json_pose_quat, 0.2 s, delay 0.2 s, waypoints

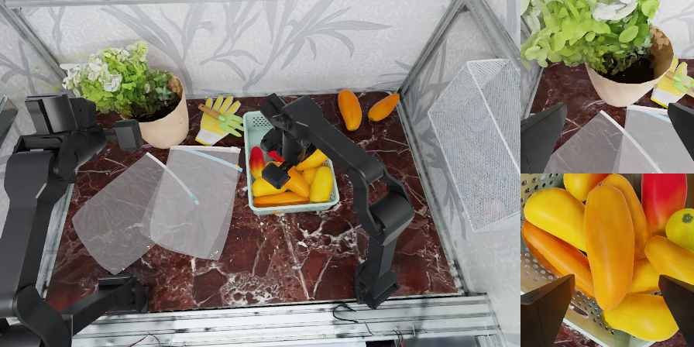R 313 -122 122, -1 -5 -100, 72 -69 3, 73. L 353 312 285, 76 2 -65, 3 -100 1, 86. Camera -40 -22 834, 43 -1 -90, -4 -100 0
{"right": {"position": [0.313, -0.122, 0.122], "rotation": [0.020, 0.920, 0.392, -0.012], "gripper": 0.073}, "left": {"position": [0.353, 0.312, 0.285], "rotation": [0.002, -0.907, -0.018, -0.420], "gripper": 0.086}}

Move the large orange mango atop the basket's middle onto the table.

{"right": {"position": [0.310, -0.120, 0.119], "rotation": [0.022, 0.918, 0.396, -0.013], "gripper": 0.072}}
